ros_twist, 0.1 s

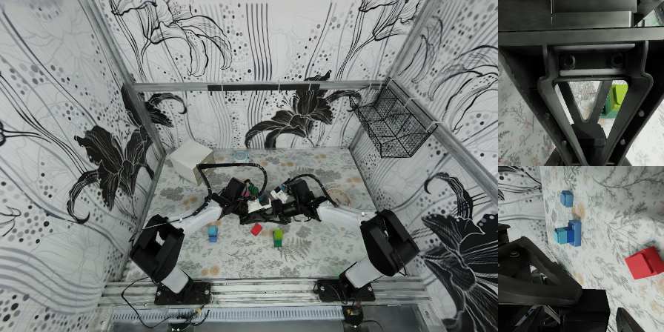R 249 -18 126, -4 86 -50, 0 -50 -86, 59. L 250 3 130, -1 -77 -64, -100 -2 4, 31. Camera -119 54 906, 64 0 -77, -2 -100 -1

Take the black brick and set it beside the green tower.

right_twist: {linear: {x: 0.000, y: -0.004, z: 0.001}, angular: {x: 0.00, y: 0.00, z: 0.00}}
right_gripper: {position: 0.060}
left_twist: {linear: {x: -0.004, y: 0.000, z: 0.000}, angular: {x: 0.00, y: 0.00, z: 0.00}}
left_gripper: {position: 0.000}
